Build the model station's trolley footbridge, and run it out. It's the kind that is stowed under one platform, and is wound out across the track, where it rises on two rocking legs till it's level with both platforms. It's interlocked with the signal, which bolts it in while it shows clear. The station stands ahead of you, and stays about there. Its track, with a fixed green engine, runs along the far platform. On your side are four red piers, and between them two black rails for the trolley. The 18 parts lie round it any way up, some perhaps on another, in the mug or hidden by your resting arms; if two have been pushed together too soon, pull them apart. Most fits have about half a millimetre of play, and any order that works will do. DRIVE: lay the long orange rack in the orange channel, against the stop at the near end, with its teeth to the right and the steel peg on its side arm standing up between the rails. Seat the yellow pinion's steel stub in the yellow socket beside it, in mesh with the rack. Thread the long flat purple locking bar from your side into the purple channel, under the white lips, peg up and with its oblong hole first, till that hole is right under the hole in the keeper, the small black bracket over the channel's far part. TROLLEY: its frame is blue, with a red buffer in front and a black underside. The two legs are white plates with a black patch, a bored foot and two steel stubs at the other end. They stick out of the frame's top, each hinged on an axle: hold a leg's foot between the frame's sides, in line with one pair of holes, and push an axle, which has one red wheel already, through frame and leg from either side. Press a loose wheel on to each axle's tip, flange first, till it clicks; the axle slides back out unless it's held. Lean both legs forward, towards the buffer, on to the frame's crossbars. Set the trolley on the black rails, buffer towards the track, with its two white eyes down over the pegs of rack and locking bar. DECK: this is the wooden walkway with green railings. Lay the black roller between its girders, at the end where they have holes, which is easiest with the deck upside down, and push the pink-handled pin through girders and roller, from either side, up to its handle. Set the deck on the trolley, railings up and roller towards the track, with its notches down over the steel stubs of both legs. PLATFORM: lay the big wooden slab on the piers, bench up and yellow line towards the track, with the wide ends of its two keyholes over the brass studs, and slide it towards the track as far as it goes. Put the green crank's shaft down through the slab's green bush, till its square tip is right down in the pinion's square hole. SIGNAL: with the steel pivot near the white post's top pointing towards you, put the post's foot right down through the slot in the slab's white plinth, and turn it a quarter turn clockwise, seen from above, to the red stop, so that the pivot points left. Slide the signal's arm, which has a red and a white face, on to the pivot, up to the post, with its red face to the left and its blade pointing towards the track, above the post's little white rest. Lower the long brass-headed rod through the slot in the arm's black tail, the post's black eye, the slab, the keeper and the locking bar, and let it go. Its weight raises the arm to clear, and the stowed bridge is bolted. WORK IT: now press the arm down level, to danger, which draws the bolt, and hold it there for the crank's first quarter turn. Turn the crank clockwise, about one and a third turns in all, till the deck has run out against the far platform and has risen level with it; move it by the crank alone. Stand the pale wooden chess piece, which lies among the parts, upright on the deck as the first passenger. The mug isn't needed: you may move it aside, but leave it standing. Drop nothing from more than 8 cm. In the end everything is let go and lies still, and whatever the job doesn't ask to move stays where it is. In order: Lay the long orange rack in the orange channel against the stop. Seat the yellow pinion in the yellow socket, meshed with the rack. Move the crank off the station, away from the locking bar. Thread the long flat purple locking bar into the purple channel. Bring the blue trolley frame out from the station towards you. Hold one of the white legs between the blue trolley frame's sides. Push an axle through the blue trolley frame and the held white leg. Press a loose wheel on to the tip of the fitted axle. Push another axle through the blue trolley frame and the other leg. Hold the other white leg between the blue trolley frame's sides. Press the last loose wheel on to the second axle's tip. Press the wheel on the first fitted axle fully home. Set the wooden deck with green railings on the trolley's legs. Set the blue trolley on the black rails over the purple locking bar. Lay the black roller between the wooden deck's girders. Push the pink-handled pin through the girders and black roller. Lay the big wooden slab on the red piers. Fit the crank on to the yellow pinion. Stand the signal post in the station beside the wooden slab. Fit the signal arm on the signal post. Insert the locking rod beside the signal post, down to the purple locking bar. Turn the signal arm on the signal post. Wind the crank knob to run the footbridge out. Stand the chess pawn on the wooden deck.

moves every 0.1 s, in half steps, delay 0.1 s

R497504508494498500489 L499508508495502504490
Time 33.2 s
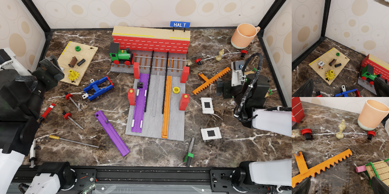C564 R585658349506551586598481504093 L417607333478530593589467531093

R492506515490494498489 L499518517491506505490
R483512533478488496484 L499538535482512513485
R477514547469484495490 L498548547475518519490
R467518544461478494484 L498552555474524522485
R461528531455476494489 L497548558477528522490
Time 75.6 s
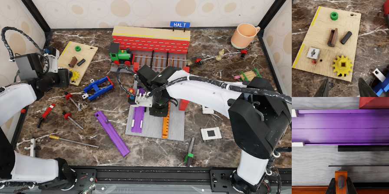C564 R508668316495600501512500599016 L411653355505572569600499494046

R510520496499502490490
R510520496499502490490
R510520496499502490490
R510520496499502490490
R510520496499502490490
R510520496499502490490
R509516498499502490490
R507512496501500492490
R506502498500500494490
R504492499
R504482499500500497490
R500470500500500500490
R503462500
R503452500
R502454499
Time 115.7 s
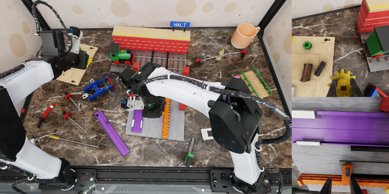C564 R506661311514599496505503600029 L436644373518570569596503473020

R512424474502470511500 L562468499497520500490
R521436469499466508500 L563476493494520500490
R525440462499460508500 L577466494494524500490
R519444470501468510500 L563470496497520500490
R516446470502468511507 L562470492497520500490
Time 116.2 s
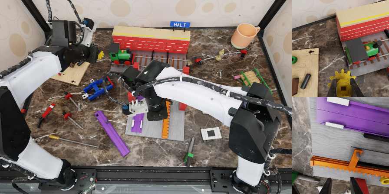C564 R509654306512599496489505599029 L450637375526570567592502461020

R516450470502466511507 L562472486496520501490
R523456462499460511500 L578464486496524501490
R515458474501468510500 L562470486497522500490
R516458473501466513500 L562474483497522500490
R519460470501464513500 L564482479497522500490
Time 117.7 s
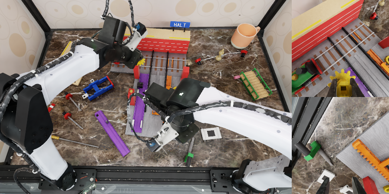C564 R524647287508599493438510578035 L492639365547574547571500430020

R522484468503460516500 L578508477506524495490
R514480477503468516500 L565502481506520495490
R512486477503468516500 L564504476505522496490
R513496475503466516500 L564506473505522496490
R522506468502462514500 L574514470505524496490
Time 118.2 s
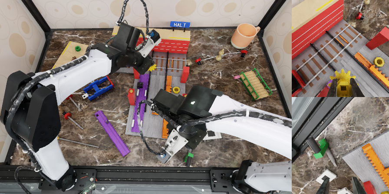C564 R529649281507599492426510566035 L504644360552574542563500422020

R513498478503468516500 L561508473505520496490
R508502482503468516500 L562508470503520495490
R510510481504466517500 L560506469503520495490
R517520474502462517500 L571514462503524495490
R510508481503470516500 L558512469502520496490
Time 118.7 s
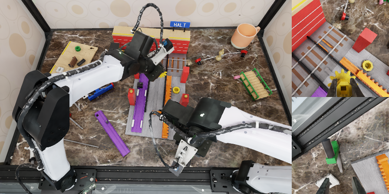C564 R535654276506599491415510552035 L516649353557574536554500416020

R499500490504474517500 L555512466502520496490
R493496495506478516500 L547506472503518495490
R498498494505480515500 L546504473505516493490
R499496493503482513500 L546506471503518495490
R496494495503486513500 L536504477502514496490
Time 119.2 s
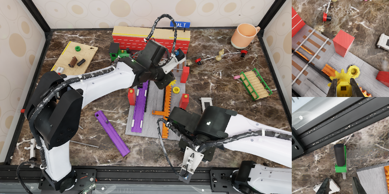C564 R537657274504599491410508544035 L525653347561573531546499411020

R493490498503488513500 L524510485502512496490
R492488499505490512500 L518510490502508496490
R493486501505492512500 L515510490503508497490
R493486501505492512500 L515514487502508499490
R494486500505492512500 L511518485502508499490
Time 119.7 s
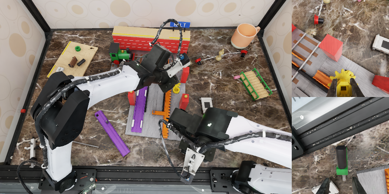C564 R537657273503600491409507542035 L529655345562573529543500410020

R494488500504494510500 L506516489500508500490
R494488500504494510500 L503516492500506500490
R494488500504494510500 L503514495
R494488500505494509500 L503512495500506497490
R496488501505494509500 L502510493
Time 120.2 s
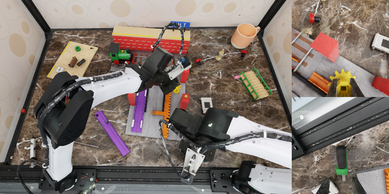C564 R537657273503600491409507542035 L530657345562573529542500409020

R496486501505494509500 L502508493
R494486502505494509500 L502504493
R494486502504494510500 L502502493
R494486502505494509500 L501504492
R496486501505494509500 L501504492
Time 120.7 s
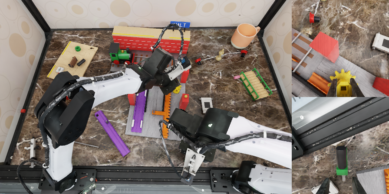C564 R537657273503600491409507541035 L530658345562573529542500409020

R494486502505494509500 L501504492
R494486502505494509500 L501502492
R494486502505494509500 L501502492
R496486501505494509500 L501502492
R494486502505494509500 L501502492
R496488501504494507500 L501504492
R496492501502496506500 L500502494
R496492501502496506500
R496492501502496506500
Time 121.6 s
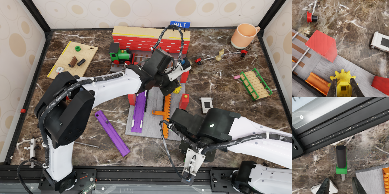C564 R537657273502600492409505541035 L530658344563573527540499409020

R496492501502496506500
R496492501502496506500
R496492501502496506500
R496492501502496506500
R497494500502498506500
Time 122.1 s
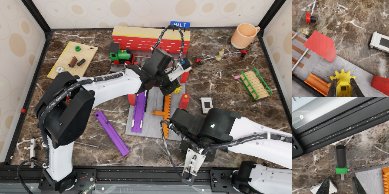C564 R537656273501600492408504540035 L530658344564572527540499408020

R497496500
hold
hold
hold
L503502497502500499490
L506506498502498496490
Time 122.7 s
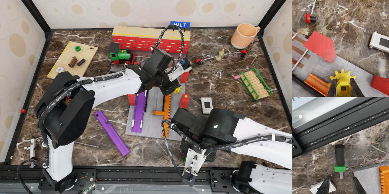C564 R536655273499600493408502540035 L530658344564572527539499408020

L507510499
L508508501502498496490
L508508501
L507514499
L506514498
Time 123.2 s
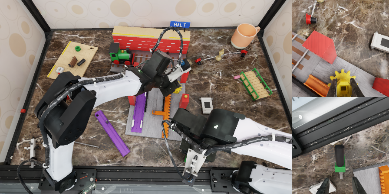C564 R536655273499600493408502540035 L530660344565570528539500408020

L506510498
L505508496
L503508495
L503506495
L503508495
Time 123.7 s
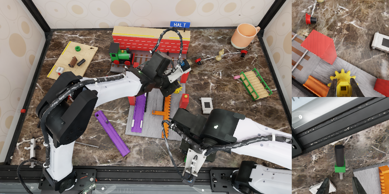C564 R536655273499600493408502540035 L531660344566570528539501408020

L503508495
L503508495
L503508495
L503508495
L502508496
L502508496
L499506496
L497506497
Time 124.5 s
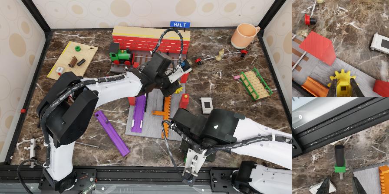C564 R536655273499600493408502540035 L531660344566570528540500408020

L497506497
L497506500
L497504500
L497504500
L497504500
L497504500
L497504500
L497504500
L497504500
L497504500
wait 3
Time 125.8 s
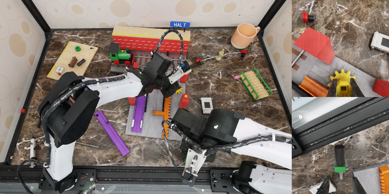C564 R536655273499600493408502540035 L531662343565571528540499408020

L500502503
L500508503
L500510503
L501516502
L501518502
L502518499
L500518500
L500522497
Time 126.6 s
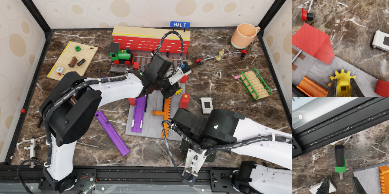C564 R536655273499600493408502540035 L531663344565571528540499408020

L500500500
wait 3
R500506500
R500512497
R498524494498498501500
R496532493
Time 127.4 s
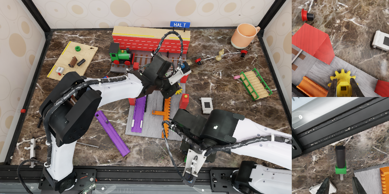C564 R537657273500600493408502539035 L531663344565571528540499408020

R493538492501498504500
R490538495
R487530498
R486524502501500504500
R487522503
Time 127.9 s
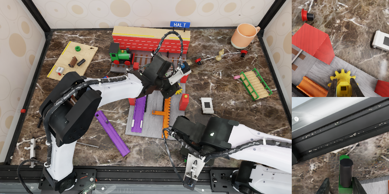C564 R537663271498600493407501537035 L531663344565571528540499408020

R493524501
R494524500
R494518500
R493518501
R494518500
